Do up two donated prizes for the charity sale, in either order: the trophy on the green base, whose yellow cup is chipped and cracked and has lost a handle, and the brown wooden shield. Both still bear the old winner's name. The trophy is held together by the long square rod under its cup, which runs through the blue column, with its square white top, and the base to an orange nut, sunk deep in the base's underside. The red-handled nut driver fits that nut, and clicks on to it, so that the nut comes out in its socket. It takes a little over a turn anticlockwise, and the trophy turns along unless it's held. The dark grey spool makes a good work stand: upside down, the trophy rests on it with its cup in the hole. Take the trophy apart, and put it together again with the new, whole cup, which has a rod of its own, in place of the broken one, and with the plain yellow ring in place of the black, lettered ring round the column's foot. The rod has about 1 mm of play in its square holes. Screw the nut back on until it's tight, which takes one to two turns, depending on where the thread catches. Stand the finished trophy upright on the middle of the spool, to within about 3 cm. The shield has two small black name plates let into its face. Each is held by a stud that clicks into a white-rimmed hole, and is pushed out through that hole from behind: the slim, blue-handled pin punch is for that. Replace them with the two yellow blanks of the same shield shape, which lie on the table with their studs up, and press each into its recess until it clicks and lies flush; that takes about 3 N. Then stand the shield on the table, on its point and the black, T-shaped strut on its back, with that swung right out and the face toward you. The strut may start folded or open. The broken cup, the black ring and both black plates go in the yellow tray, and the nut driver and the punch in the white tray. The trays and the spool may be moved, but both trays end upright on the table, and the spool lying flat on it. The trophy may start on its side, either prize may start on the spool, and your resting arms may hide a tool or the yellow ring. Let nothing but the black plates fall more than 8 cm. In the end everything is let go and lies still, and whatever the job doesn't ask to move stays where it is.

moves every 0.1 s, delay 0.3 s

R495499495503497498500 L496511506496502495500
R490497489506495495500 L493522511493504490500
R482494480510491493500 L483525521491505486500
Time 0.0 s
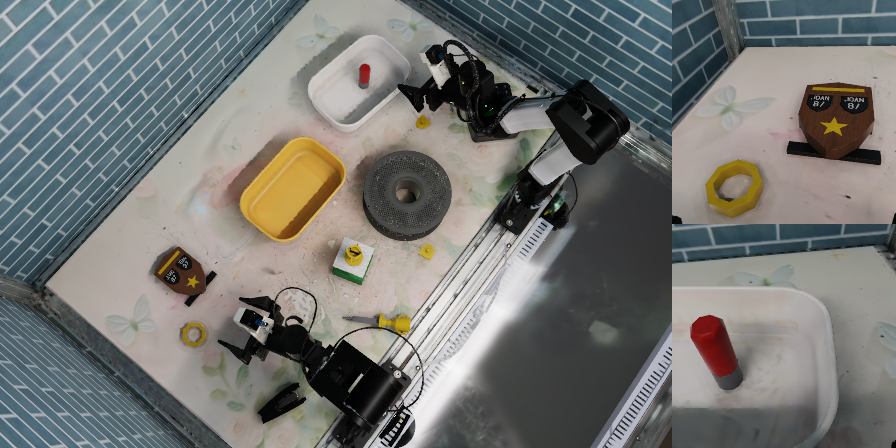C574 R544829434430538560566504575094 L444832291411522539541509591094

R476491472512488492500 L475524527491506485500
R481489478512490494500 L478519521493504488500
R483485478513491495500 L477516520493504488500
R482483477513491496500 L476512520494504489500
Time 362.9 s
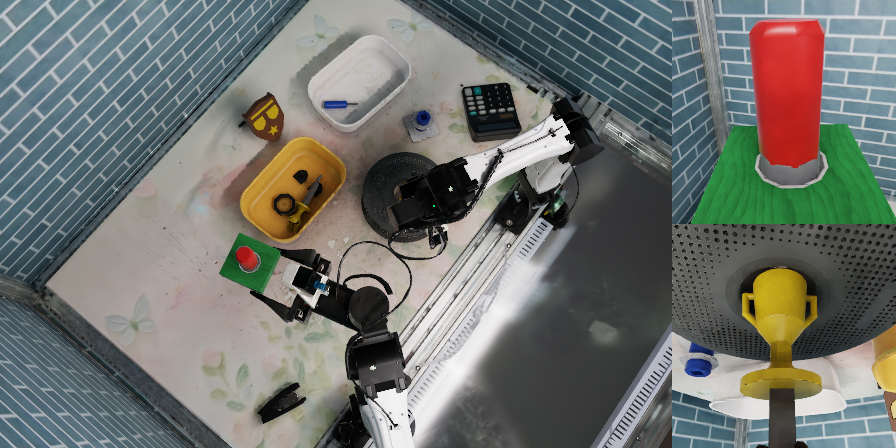C574 R542814361482585550407502464012 L470745300409501542542498591072

R500503511505501502490
R500503511505501502490
R501502510505501501490
R501502510505501501490
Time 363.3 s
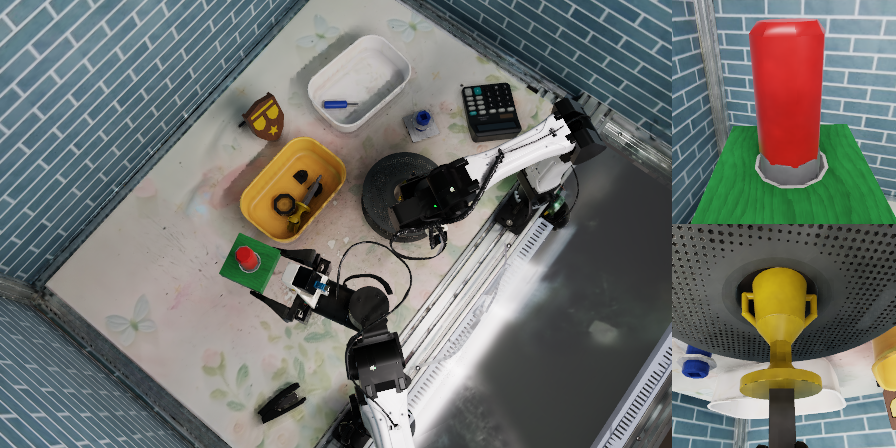C574 R542814361480584551407500464011 L470745300409501542542498591072

R501502509504501501490
R501502509504501501490
R502502508504501501490
R502502506
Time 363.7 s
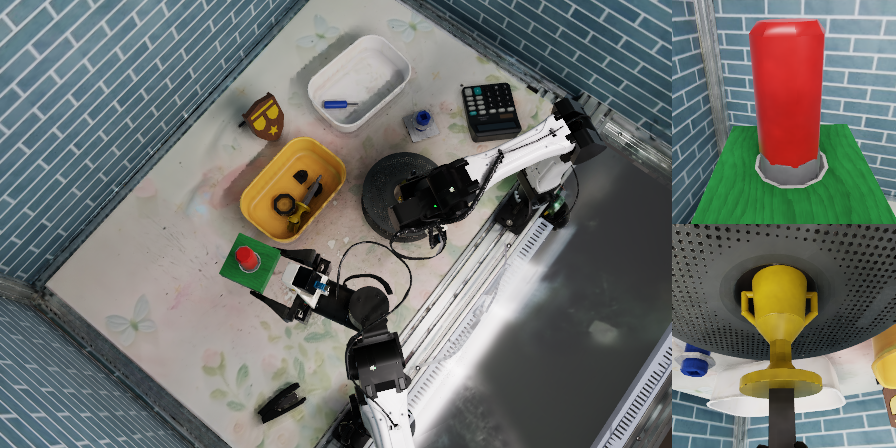C574 R541814362479583552407500464011 L470745300409501542542498591072

R502499505
R499495503
R499495503
R499495502
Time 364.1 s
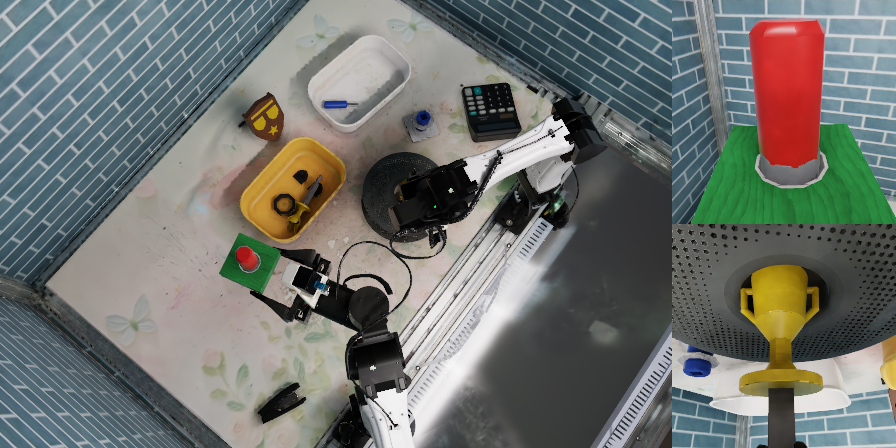C574 R542816363480582553407501464011 L470745300409501542542498591072

R500496502
R500497501
R500497500
R500497500
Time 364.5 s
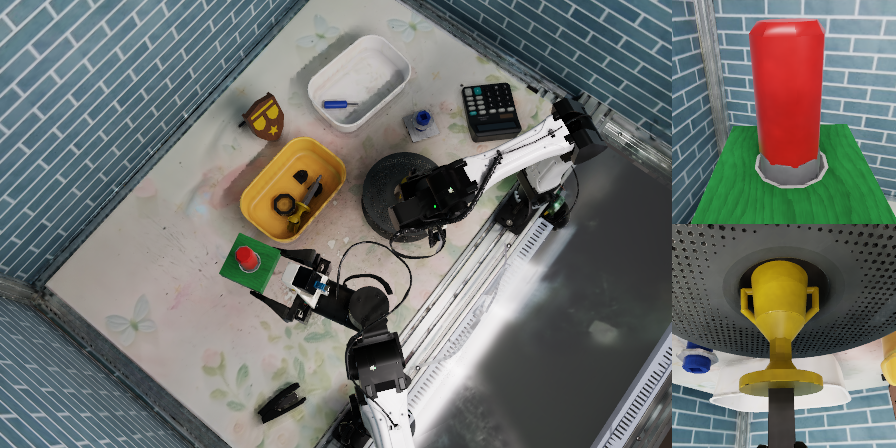C574 R542816364480581554407501464011 L470745300409501542542498591072

R500498500
R500498500
R500498500
R500498500
R500498500
R500498500
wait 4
